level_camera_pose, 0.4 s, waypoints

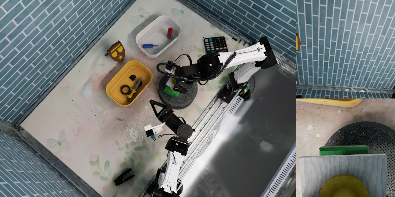R 145 1217 417, -38 92 7, 48 13 87, 69. L 23 1121 292, -73 -6 68, -8 -98 -17, 90. Camera 1417, 0 96 27, 100 0 0
R536804354462592507548513587069 L506780323427494568492402483090

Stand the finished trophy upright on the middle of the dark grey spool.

R542809358470594517548500588028 L506780323427494568493402483091
